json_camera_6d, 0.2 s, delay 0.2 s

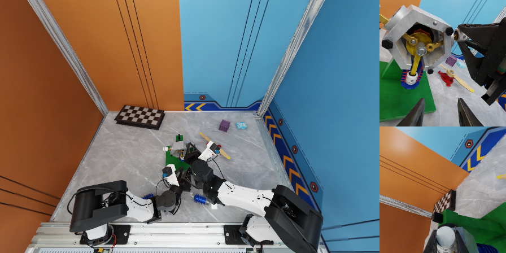R 8 92 697, -21 -67 71, 52 54 66, 21. L -21 205 705, 37 -68 63, 82 -8 -57, 43. Camera 796, -1 -64 -77
{"right": {"position": [0.008, 0.092, 0.697], "rotation": [0.828, -0.511, -0.231, 0.519, 0.539, 0.664], "gripper": 0.021}, "left": {"position": [-0.021, 0.205, 0.705], "rotation": [-0.436, -0.730, -0.526, 0.821, -0.082, -0.566], "gripper": 0.043}}

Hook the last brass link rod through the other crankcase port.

{"right": {"position": [0.008, 0.091, 0.698], "rotation": [0.829, -0.509, -0.230, 0.514, 0.536, 0.670], "gripper": 0.000}, "left": {"position": [-0.021, 0.204, 0.705], "rotation": [-0.438, -0.729, -0.526, 0.819, -0.083, -0.567], "gripper": 0.044}}
